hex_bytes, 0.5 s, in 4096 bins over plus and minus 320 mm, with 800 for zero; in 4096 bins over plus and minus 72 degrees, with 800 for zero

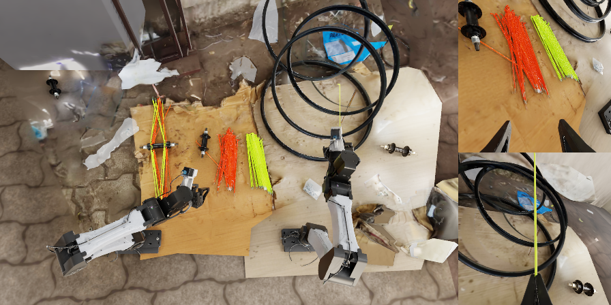R 447 909 369, 31 27 91, 86 -48 -15, 2. L -90 1006 181, 55 68 49, 84 -43 -35, 53. Camera 1170, 2 95 31, 100 -2 0

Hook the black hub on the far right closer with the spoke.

8F54B67A7A2283AB5CFFF92485389A7A091C5906F0
